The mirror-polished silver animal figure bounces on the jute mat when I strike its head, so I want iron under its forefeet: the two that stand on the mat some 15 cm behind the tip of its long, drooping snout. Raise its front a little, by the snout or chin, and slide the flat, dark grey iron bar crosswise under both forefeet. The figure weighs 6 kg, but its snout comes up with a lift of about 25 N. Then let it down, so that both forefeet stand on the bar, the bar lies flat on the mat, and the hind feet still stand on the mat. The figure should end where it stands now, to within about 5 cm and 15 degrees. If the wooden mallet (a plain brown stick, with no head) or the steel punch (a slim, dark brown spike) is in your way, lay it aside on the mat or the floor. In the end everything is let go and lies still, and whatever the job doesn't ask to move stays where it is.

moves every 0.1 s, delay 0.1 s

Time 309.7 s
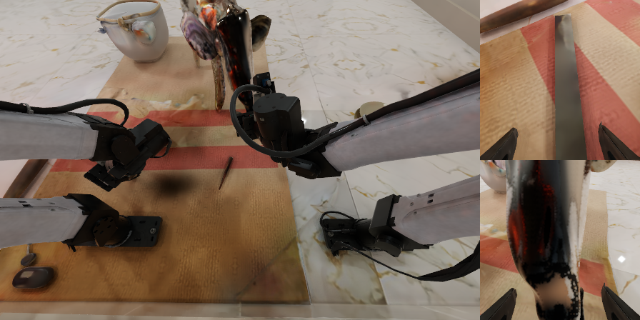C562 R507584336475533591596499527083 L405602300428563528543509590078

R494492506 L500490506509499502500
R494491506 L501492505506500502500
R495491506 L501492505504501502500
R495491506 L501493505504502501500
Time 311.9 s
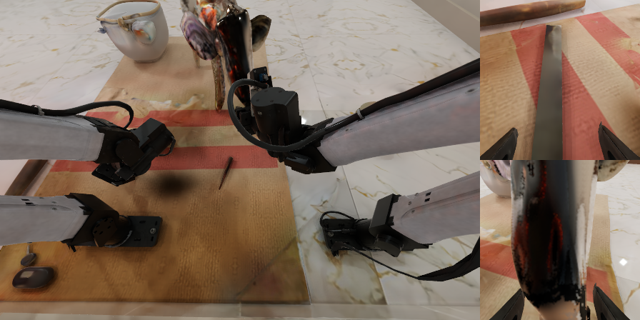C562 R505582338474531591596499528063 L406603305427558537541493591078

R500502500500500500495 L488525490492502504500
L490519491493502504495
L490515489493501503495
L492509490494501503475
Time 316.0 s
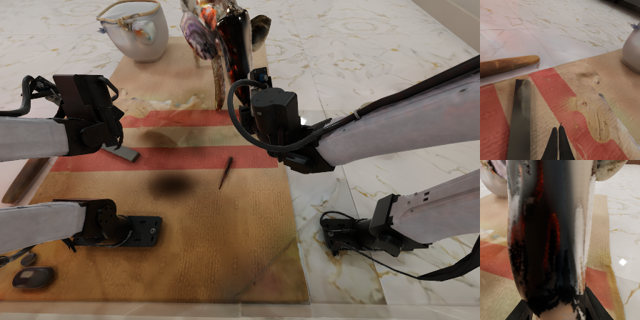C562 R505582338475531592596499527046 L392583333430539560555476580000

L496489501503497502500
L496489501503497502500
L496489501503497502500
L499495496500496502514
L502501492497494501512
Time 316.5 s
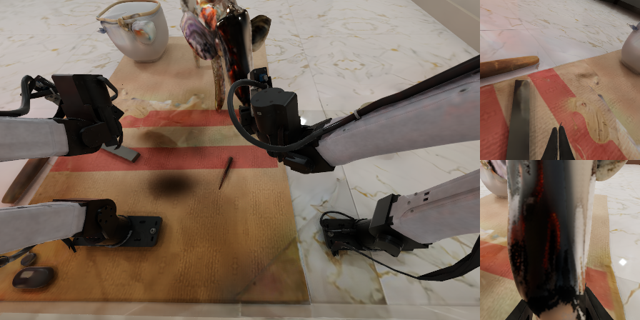C562 R505582338475531592596499527046 L392583333430538560555476580002

L507508486494492500528
L510510485495491499520
L511511485496489499530
L512512485497488499521
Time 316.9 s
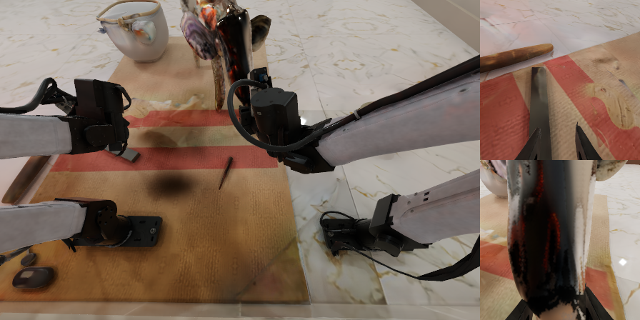C562 R505582338475531592596499527046 L394590326427547549552492585037

L511511488499488498530
L510510490500487498521
L508511495504489498513
L507514500507492499500
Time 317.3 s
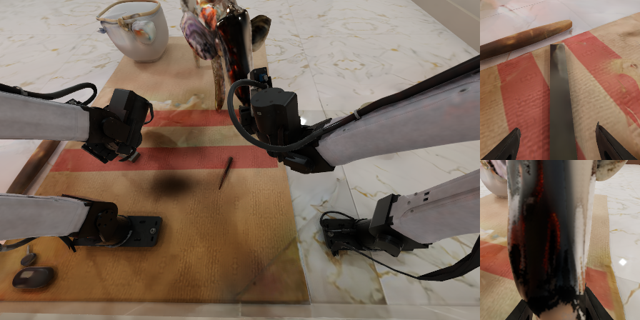C562 R505582338475531592596499527046 L397598318423554534544506590073

L503517502508494500500
L501520503506496501500
L499520499504498502500
L497519495
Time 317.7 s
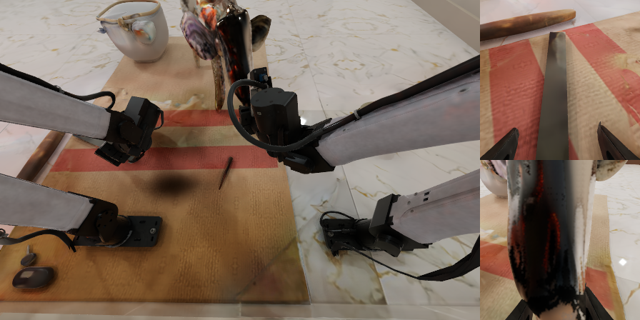C562 R505582338475531592596499527046 L398605320423554533539499592076

L497513494
L497509494499499503500
L498505495499499503474
L498502496499499502474
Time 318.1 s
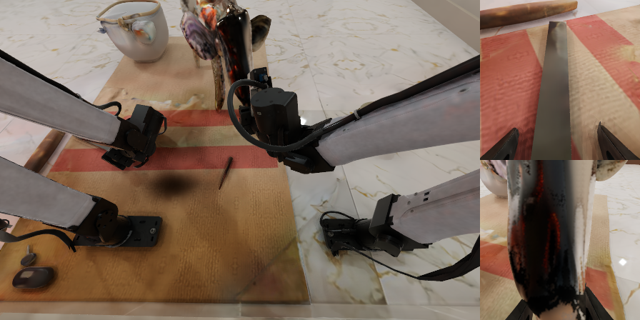C562 R505582338475531592596499527046 L398610320423554533539499592069

L498499497500500502488
L499499497
L499499497
L498499496
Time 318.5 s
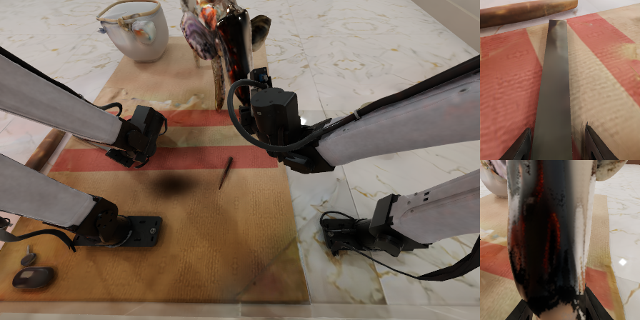C562 R505582338475531592596499527046 L398610320423554533539499592051

L499498497500499502460
L499498499501499502460
L500498500501500501467
L499498500501499501467
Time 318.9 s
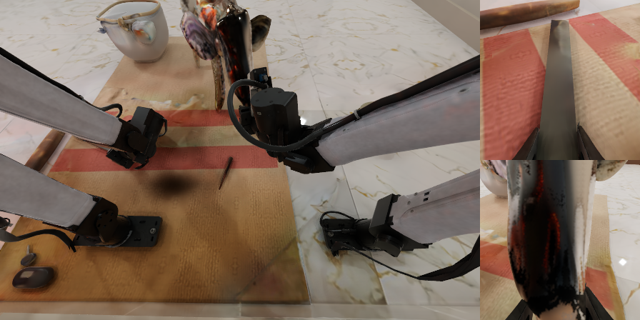C562 R505582338475531592596499527046 L398610319422554533539500592035

L499498499501499501466
L499498500
hold
hold
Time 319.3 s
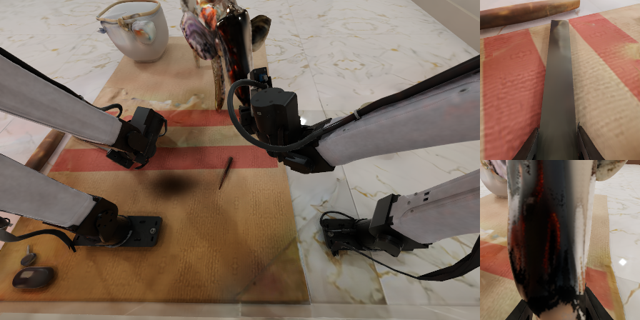C562 R505582338475531592596499527046 L398610319422554533538500592035

hold
hold
hold
hold
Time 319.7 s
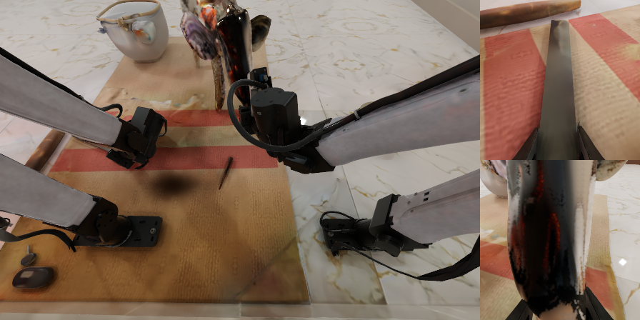C562 R505582338475531592596499527046 L398610319422554532538499593035

L494483505505497506490
L489467510509495510490
L487454516513494513490
L486441523518493516490
L485436528518495514490
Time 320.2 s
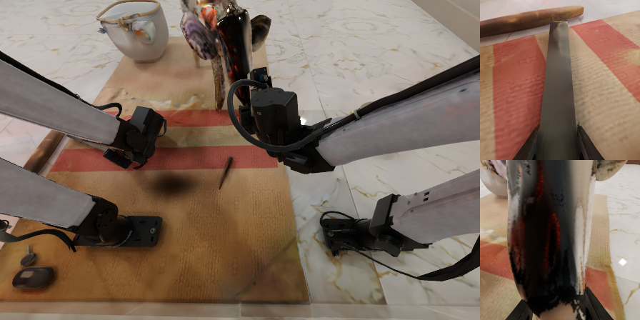C562 R505582338475531592596499527046 L396607319419550532536500593034

L485437527516497512490
L485442529512501509490
L487447532509506507490
L488449537507512506490
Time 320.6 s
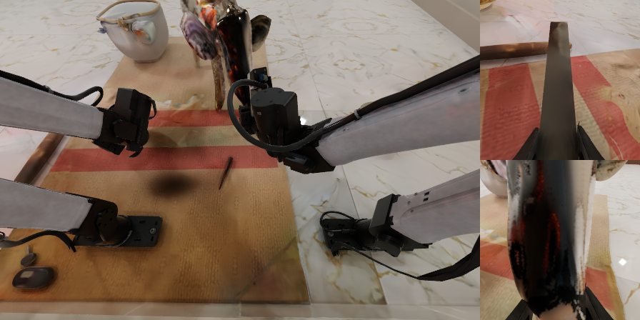C562 R505582338475531592596499527046 L393594326416540538535486593035

L489452539504517505490
L491456540501524507490
L494460542499530509490
L500462543498536512490
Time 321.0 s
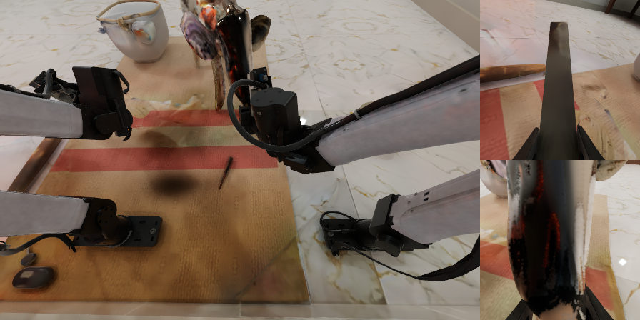C562 R505582338475531592596499527046 L389581338422532553548476585035

L505464544498541515490
L511465543499544517490
L515464542500547519490
L521468539499548520490
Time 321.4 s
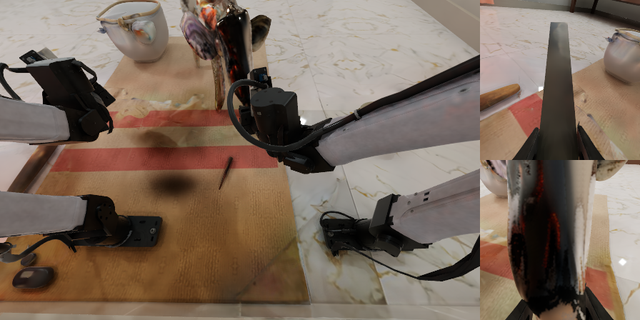C562 R505582338475531592596499527046 L386576347438527573572484567035

L526471537499549521490
L531475535499550521490
L533474533500551520490
L534471530502552519490
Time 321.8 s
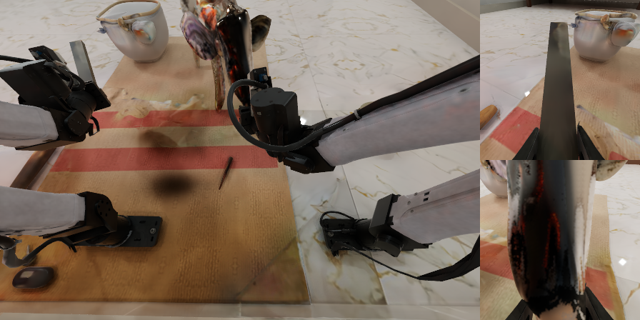C562 R505582338475531592596499527046 L387579352464532588592499538035

L535467529504552518490
L537466524507553516490
L538467519508553514490
L540469513510554511490
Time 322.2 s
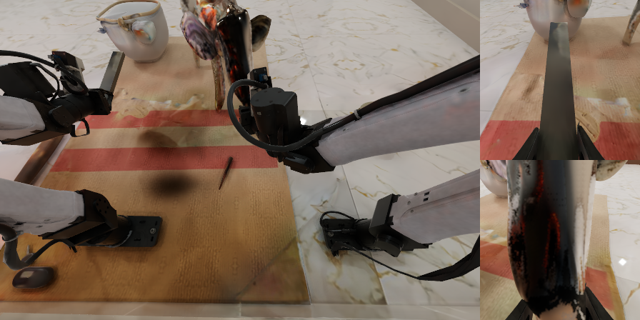C562 R505582338475531592596499527046 L392585355497543590600506500035

L541468508511554509490
L541466504515553506490
L540464501518552503490
L538462498521550499490
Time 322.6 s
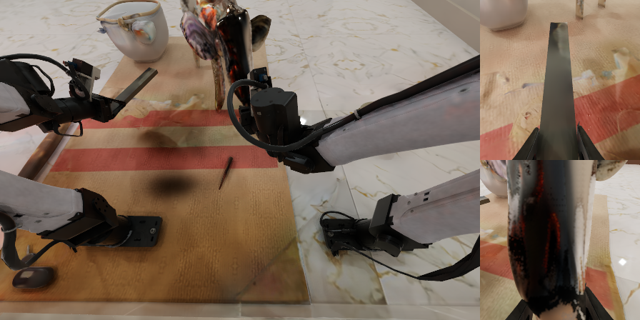C562 R505582338475531592596499527046 L401591352531554578593501462035

L536460495523547497490
L533458495526543495490
L529457496529540493490
L524457501530534492490
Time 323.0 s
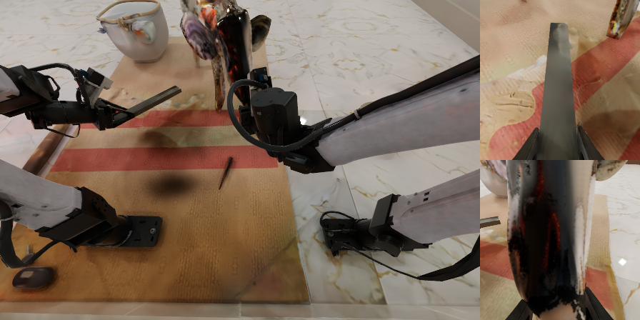C562 R505582338475531592596499527046 L410595343560559554573489432035

L518458505532527492490
L511457514533517492490
L506456520531510491490
L505456522527504489490
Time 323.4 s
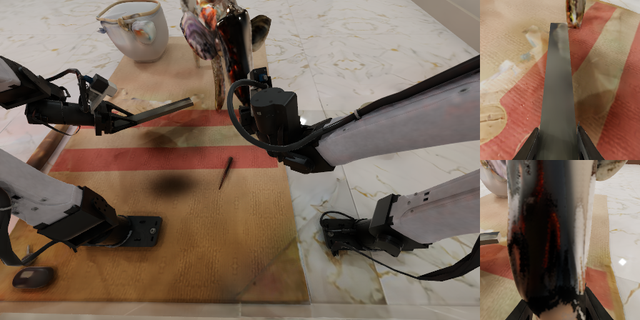C562 R505582338475531592596499527046 L414595338571558539552492415035

L505457522524502487490
L505458521522500485490
L506458521521500485490
L507460519519499484490
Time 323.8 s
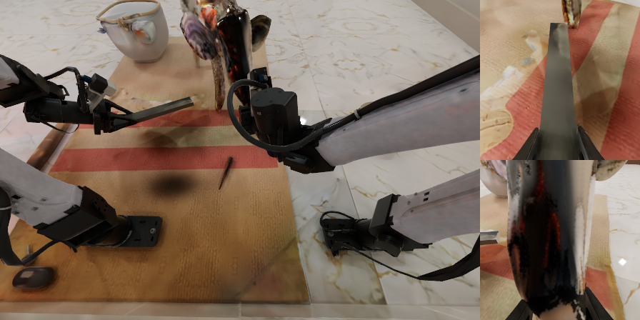C562 R505582338475531592596499527046 L413594339572557540549499413035

L508464515516499484490
L509468511513499485490
L509472510511500486490
L509475508510500487490
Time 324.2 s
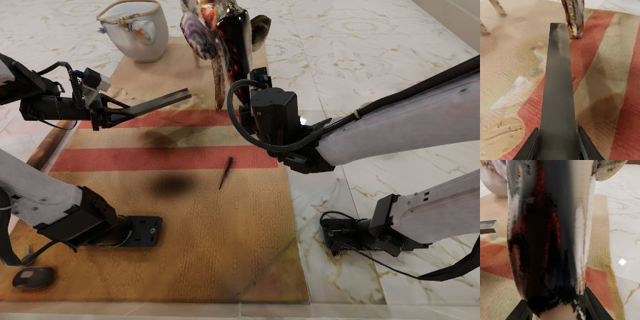C562 R505582338475531592596499527046 L413591341573552544549504413035

L508479507508500489490
L507483504506499490490
L506487503505499492490
L505489502503499493490
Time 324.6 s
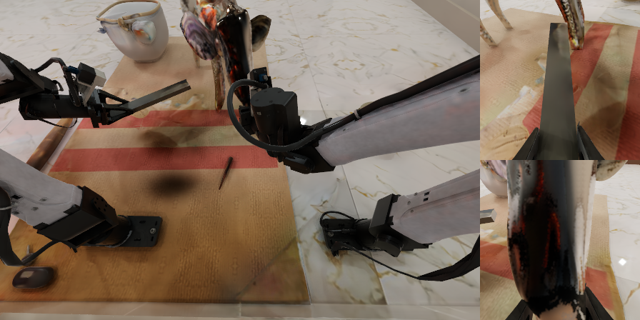C562 R505582338475531592596499527046 L414587343576545546549506413035

L504492500502500495490
L503496500501500497490
L501498500
hold
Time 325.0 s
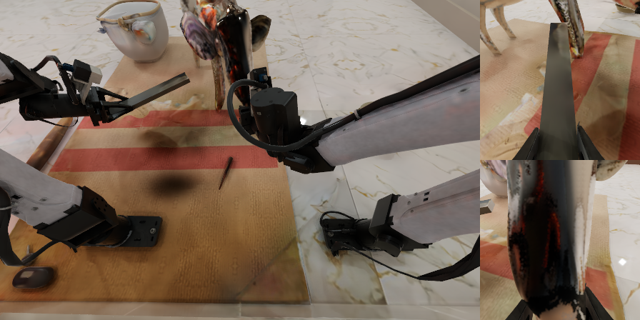C562 R505582338475531592596499527046 L415585344578540548550506414035

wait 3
R496440513512503517490 L502507499498501501490
R493381525524505534490 L504513499497502501490
R493385524523505532490 L508523499496504502490
R493389522522505531490 L511532499494506503490
R492389520522505531490 L513541498492507504490
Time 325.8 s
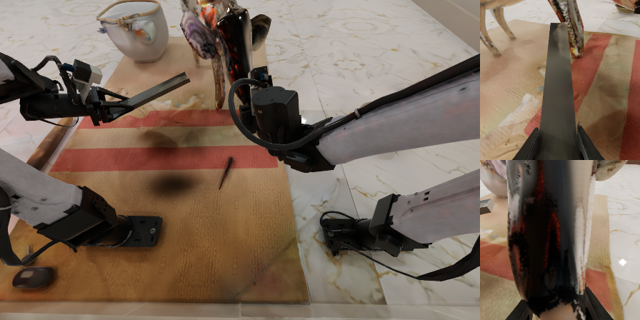C562 R505582339474531591596499527046 L415586344578540547549506413035

R492389519522505531490 L514545496491508504490
R492412516510502514490 L513544496491508505490
R492434513498500498490 L513544496492508505490
R492433512 L512539496493507505490
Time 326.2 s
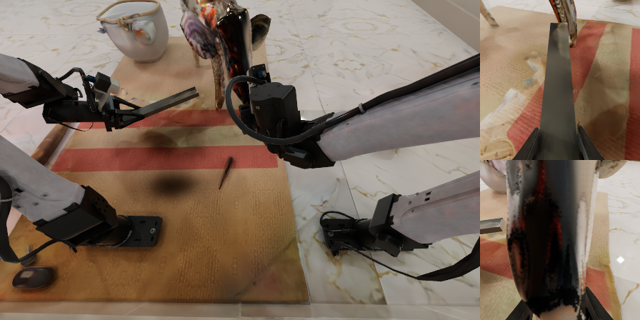C562 R505582339476538589596495528046 L419596344580545539543502410035

R490431513510500510490 L510535496493507504490
R490431514514501513490 L508529496494505504490
R490431514514501513490 L506525497496505503490
R490431514515501513490 L504518498497504503490
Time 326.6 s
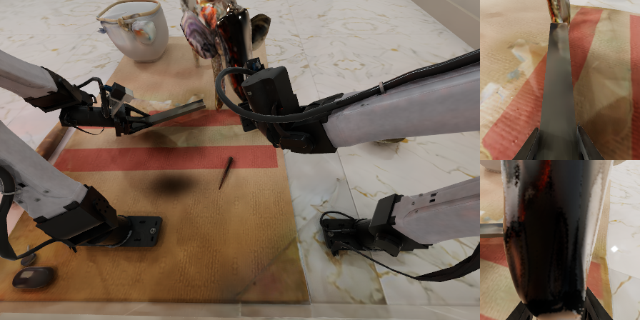C562 R506583339478547586595491529046 L422603343581549533539498408035

R490431514515501514490 L503514498497503502490
R490431514515501513490 L502511499498502502490
R490431514515501513490 L502510500499502502490
R490431514515501514490 L502510499498502502490
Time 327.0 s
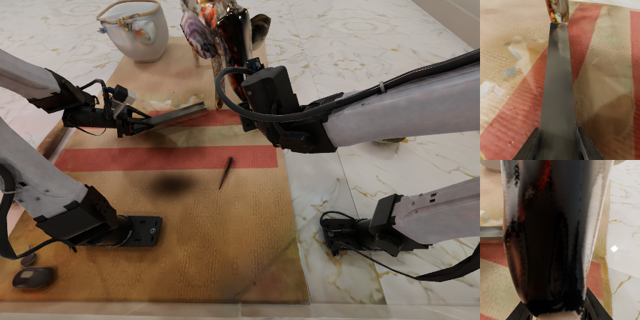C562 R506583339478547585595491529045 L422605343581550532538498407035

R490431514515501514490 L503510499498502502490
R490432514514501513490 L502509499498502502490
R490432513514501513490 L501507499
R490432513515501513490 L499504500
R490432513515501513490
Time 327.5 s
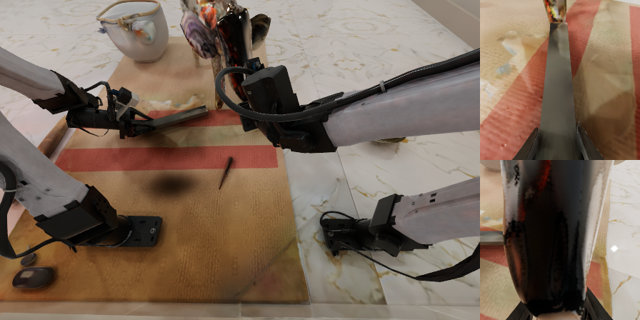C562 R506583339478547585595491529045 L423607343580552529536496407035

R490432513515501513490
R490434513514501513490
R490434512514501513490
R490434512514501513490
R490434512514501513490
R490434512514501513490
R490434512514501513490
R490434512514501513490
R490434512514501513490
R490434512514501513490
R490434512514501513490
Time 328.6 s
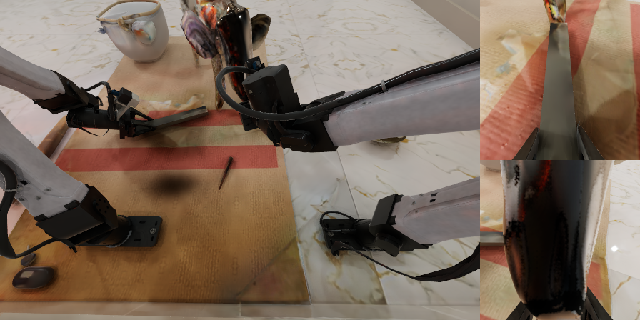C562 R506582339478548585595491529045 L422608343580552529536497407035

R500500500500500500490
hold
R499497501
R499496501
R495448508515502518490
R492401515529505535490
R491379517534506542490
R491363517535507546490
R495386510526505539490
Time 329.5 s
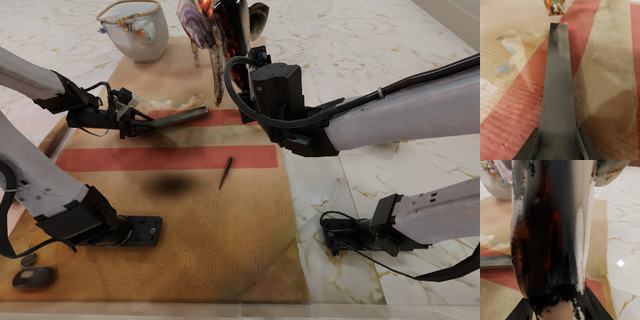C562 R504572343474528592596499528046 L422608343580552529536497407035

R499412503517504531490
R498428497512502527490
R498432496511502526490
R498450496504501517490
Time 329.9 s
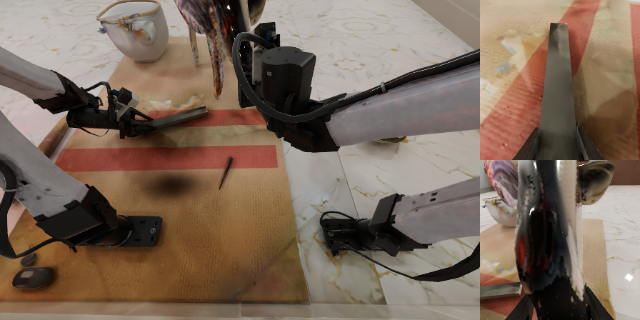C562 R504563347474517595596504526047 L422608343580552529536497407035

R498469495498500507490
R499488495492499498490
R499506495489498491490
R498502497493498495490
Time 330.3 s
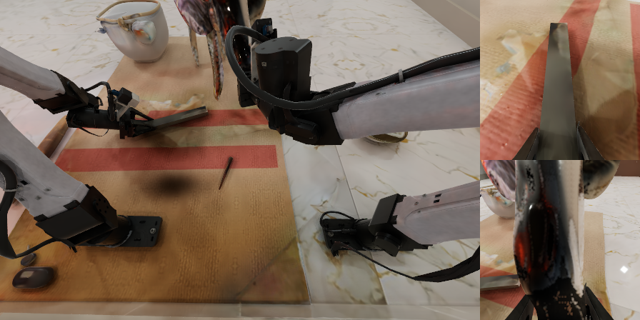C562 R504565345475528593597500526046 L422608343580552529536497407035

R496492500
R493483502502498504490
R493481503503498505490
R493481503503498505490
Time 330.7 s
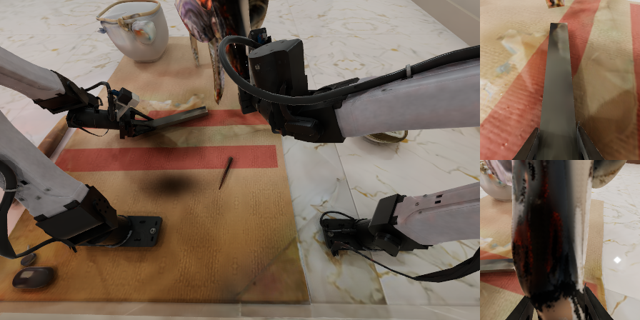C562 R505569343477536590596496527046 L422608343580552529536497407035

R493480503503498505490
R493481503503498505490
R493482503503498505490
R493482503503498505490
R494483503503498504490
R494483503503499504490
R494483503503499504490
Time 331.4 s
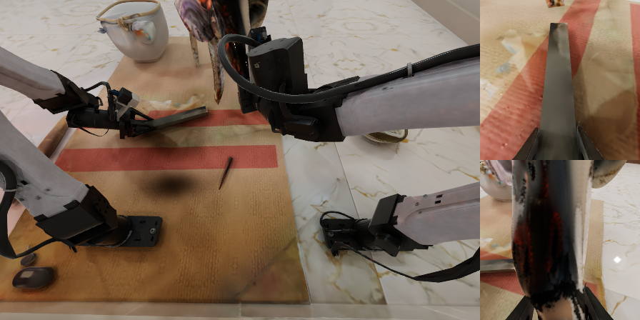C562 R505569344477536590596496527046 L422608343580552529536497407035

R494483502503498504490
R494484502504498505490
R494484502504498505490
R495485502503499504490
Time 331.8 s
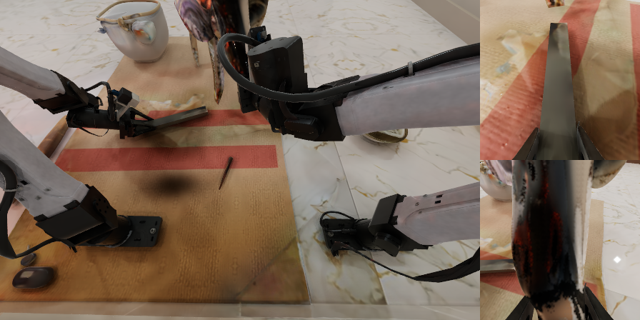C562 R505569344477536590596496527046 L422607343580552529536497407035

R495486502503499504490
R495486502503499504490
R495487501503499504490
R496488501502499504490
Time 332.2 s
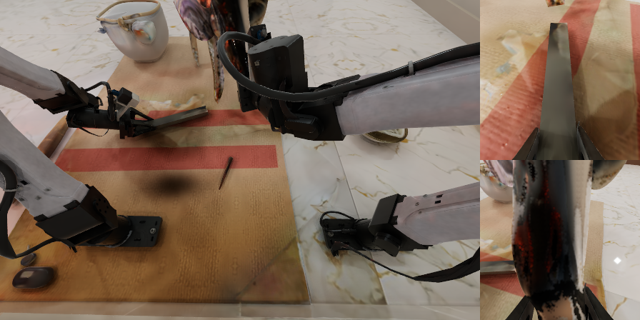C562 R505568344476535591596496527046 L422607343580552529536497407035

R496488501502499503490
R496489501502499503490
R496491500502499503490
R497493499501499503490
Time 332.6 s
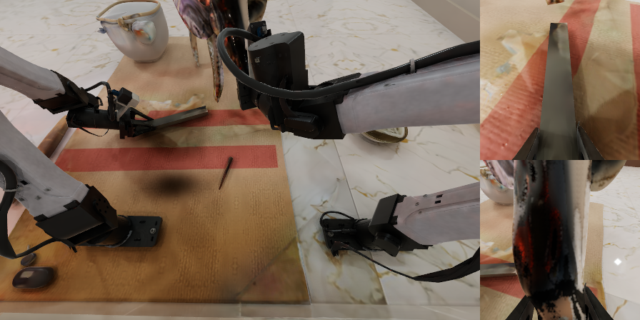C562 R504567345476534591596496527046 L422607343580552529536497407035

R498495499
R499497499
hold
hold
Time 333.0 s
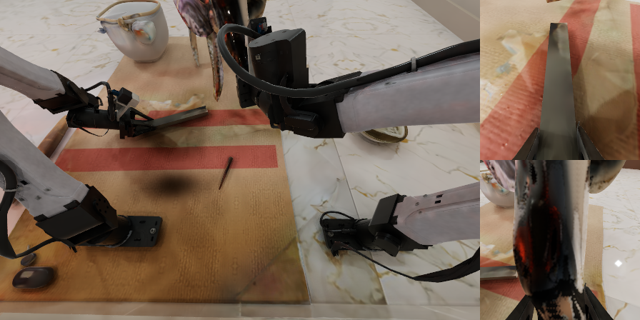C562 R504565345476533591596496527046 L422607343580552529536497407035

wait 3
L507499507502500500490
L514497515503499501490
L530495520503499500490
L543493520500498498490
L553490518498497497490
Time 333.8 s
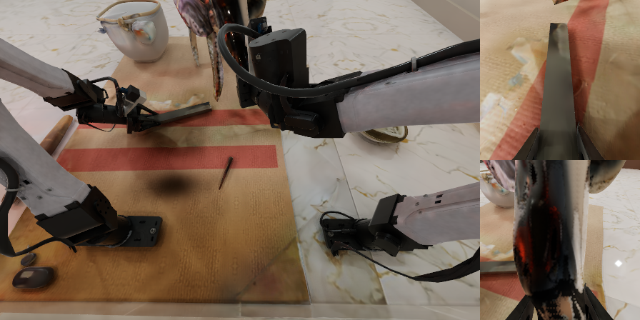C562 R504565345476533591596497527046 L427609351578552534534509406035

L556486520497496497490
L555483522497494497490
L553484523497493498490
L549486522495491498490
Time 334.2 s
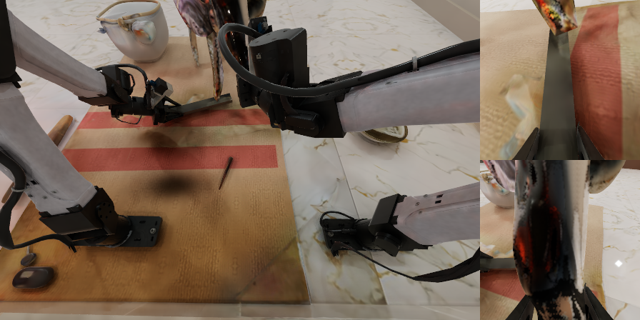C562 R504565345476533591596497527046 L447606360581548535531516406035

L547489522495490499490
L538493521495490500490
L531495521496490500490
L520495521498491500490
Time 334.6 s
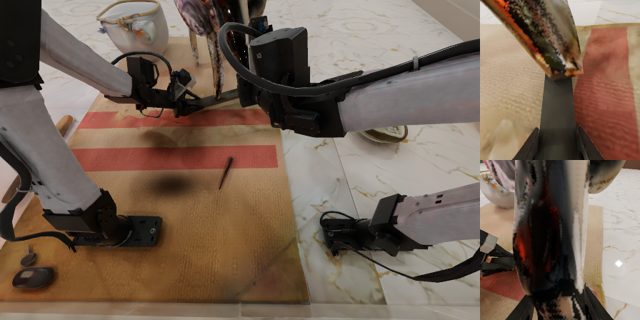C562 R504565345476533591596497527046 L464604365581547535533513407035

L517491521501493500490
L506490519502493501490
L499490518503493502490
L496490517504493503490
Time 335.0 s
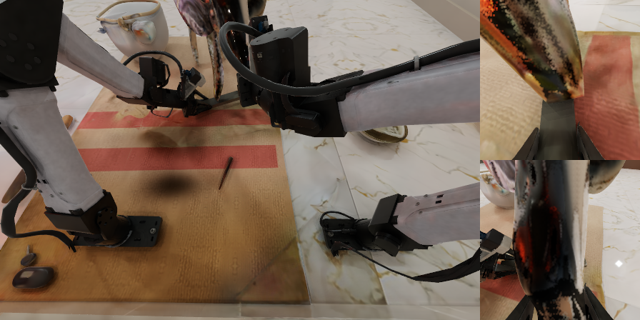C562 R504565345476533591596497527046 L470605366581547534535508407035

L495490517505494503490
L496499508500495503490
L497508499494497502490
L497509498494497502490
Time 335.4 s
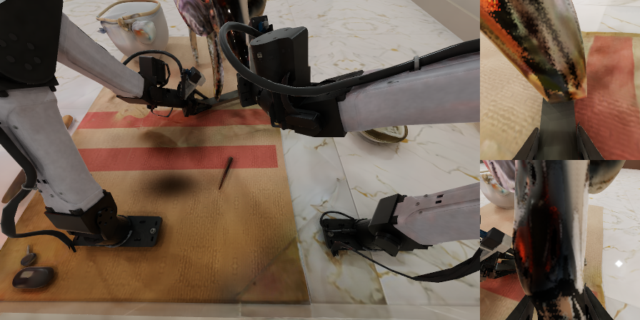C562 R504565345476533591596497527046 L470605366581548534536506407035

L498505501497497502490
L498505499497498502490
L499509494494499501490
L499508495496499501490
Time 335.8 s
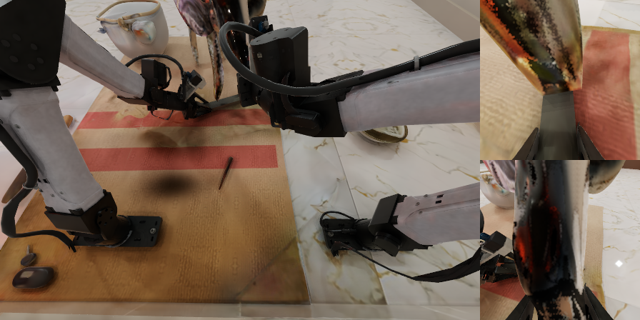C562 R504565345476533591596497527046 L470608364581550531536499407035

L499504499
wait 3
L500501501
L501502502
L502503502
